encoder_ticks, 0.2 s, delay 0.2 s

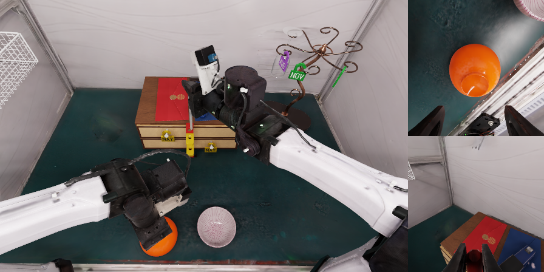R joints 39 93 77 9 -1 0, 413 20 339, 78 61 -13, 62 -79 1, 18. L joints -55 82 61 -68 0 -1, 134 111 109, 0 -1 -100, -82 -57 0, 70. Camera -20 -4 688, 61 -3 -79, 0 -100 3
2486,3108,2927,2145,2041,2047,18,1421,2977,2745,1271,2051,2041,70

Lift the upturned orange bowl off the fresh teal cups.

2486,3108,2927,2145,2041,2047,12,1414,2989,2758,1269,2046,2050,70
